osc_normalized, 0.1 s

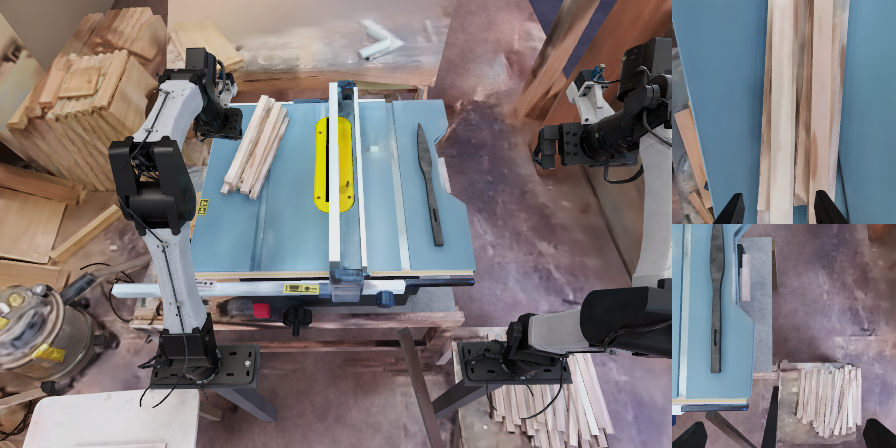R 278 -356 308, 48 -1 -88, 0 -100 1, 95. L 518 298 130, 39 -8 -92, -18 -98 1, 43. Camera -180 39 834, 53 1 -85, -1 -100 -1

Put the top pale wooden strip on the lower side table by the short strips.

[0.000, 0.000, 0.000, 0.000, 0.000, 0.000, -1.00, 0.017, -0.003, -0.039, -0.001, -0.001, -0.006, 0.12]
